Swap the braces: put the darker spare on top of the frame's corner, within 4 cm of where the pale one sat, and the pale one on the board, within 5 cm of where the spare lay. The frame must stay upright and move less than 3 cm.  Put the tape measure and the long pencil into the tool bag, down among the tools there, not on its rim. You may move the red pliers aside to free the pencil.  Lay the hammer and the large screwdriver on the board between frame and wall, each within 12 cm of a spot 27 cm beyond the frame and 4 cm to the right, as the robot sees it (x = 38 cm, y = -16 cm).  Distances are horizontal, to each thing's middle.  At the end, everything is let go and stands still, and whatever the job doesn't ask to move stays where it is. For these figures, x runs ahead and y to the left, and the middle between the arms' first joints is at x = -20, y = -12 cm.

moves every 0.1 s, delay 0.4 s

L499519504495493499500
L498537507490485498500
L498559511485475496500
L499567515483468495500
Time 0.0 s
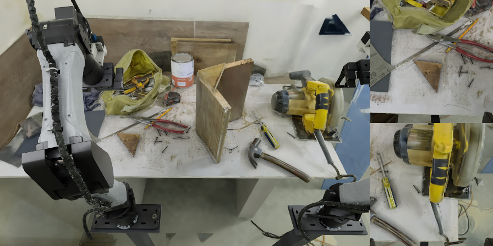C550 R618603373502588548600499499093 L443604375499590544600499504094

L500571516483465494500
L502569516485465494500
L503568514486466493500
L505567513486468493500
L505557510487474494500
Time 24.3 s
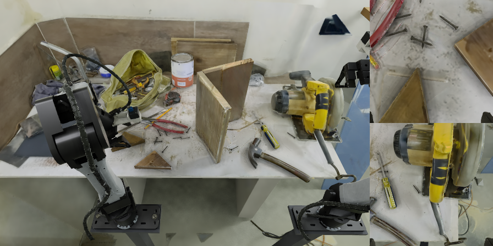C550 R618603373502588548600499499093 L452657369550586512514506401091

L506500492498502498500
L504500493498502499500
L504501493498502499500
L504501493498502499500
L504501493
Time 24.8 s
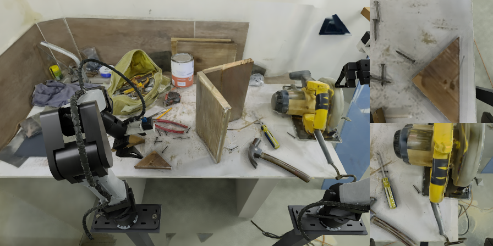C550 R618603373502588548600499499093 L464656359554584503502502400091

L503500495
L501499497
hold
hold
hold
hold
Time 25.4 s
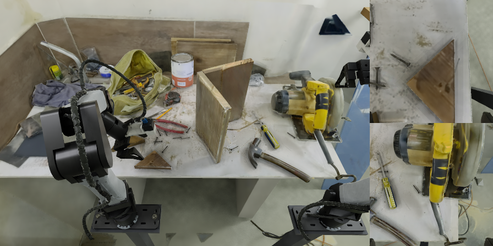C550 R618603373502588548600499499093 L465657357555584501500500400091

hold
L502516505500498500500
L503531509501497500500
L507540511502496500500
L509541516503496501500
L509532516504496501500
L508525514504497501500
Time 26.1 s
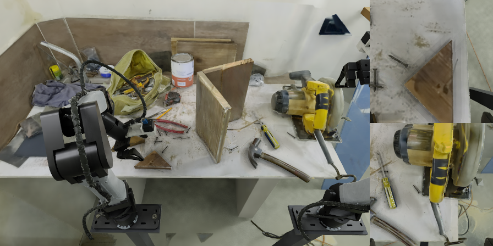C550 R618603373502588548600499499093 L466659356556583500500500400091

L506519512503497501500
L506517509502498500500
L505515508
L505514506
L504512505500498500500
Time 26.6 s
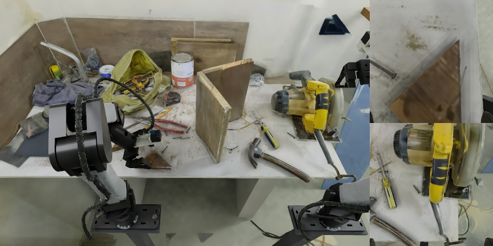C550 R618603373502588548600499499093 L470671356555583501500500400091

L504511503500499500500
L503509504
L501507504
L500505505
L500504505
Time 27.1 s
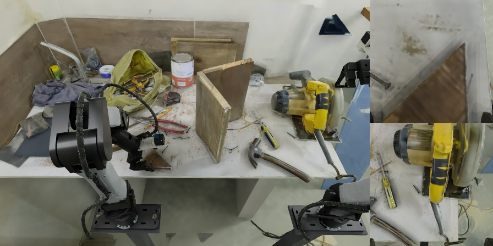C550 R618603373502588548600499499093 L472675356556583501500501400091

L500504504
L500504504
L500504503
L500503502
hold
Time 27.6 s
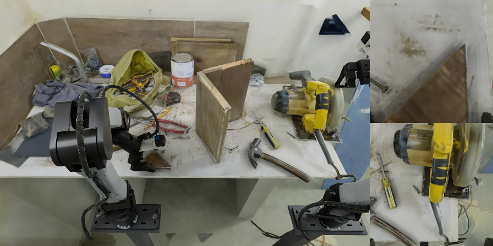C550 R618603373502588548600499499093 L472676356556583501500501400091

hold
hold
hold
hold
L500500500499500500460
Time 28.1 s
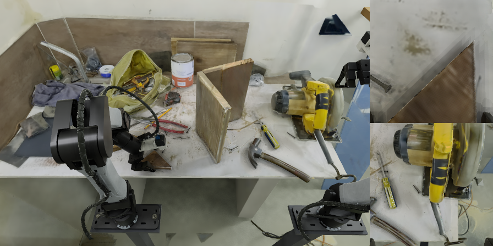C550 R618603373502588548600499499093 L472677357555583502501501400091

L500500500499500500460
L500499500500500500460
L500499500500500501460
L500499500500500501460
L500499500500500501460
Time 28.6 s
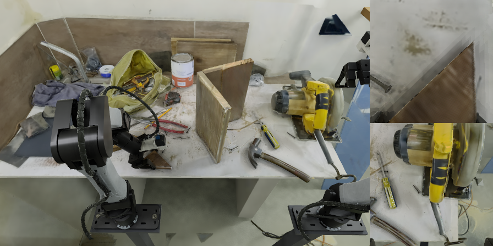C550 R618603373502588548600499499093 L472677357556583501501501400071

hold
hold
hold
hold
L499483500
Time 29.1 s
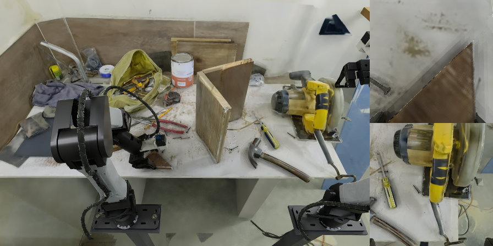C550 R618603373502588548600499499093 L472677357556583501501500400071

L500467500499499500490
L500454505497493501490
L500450508495487502490
L503445509492480502490
L504440511491474502490
L506433513493471501490
L507430513494470500490
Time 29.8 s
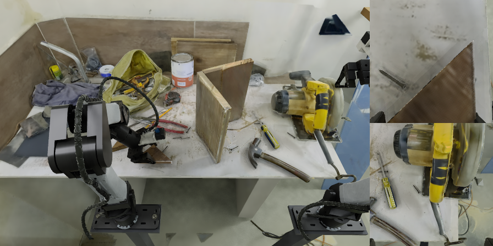C550 R618603373502588548600499499093 L472665360555584505506502400071

L508429510495471498490
L509430509495471498490
L511432511496473498490
L513434513496474498490
L517436520498476498490
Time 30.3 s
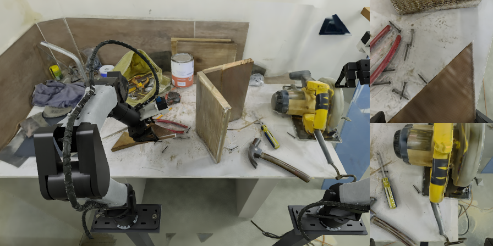C550 R618603373502588548600499499093 L475641366551584517532500405071

L519439525499477498490
L525445531499478499490
L527449535501478500490
L533456538501477500490
L535463540501475500490
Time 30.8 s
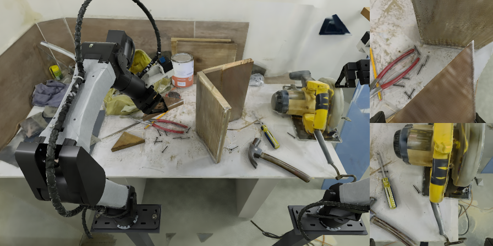C550 R618603373502588548600499499093 L484610371548582531557497418071

L539473541501470500490
L540480542502465500490
L539490538504462500490
L536495536506459499490
L526504525505469499490
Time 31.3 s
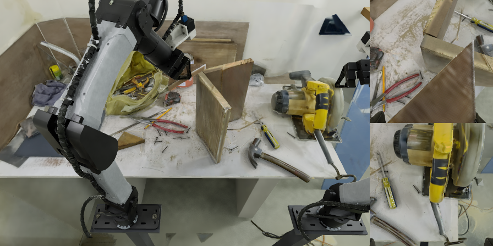C550 R618603373502588548600499499093 L502592383541582540573497431071

L518509518505479500490
L506505514505487500490
L502497516507491499490
L500490518508493497490
L502490517508495497490
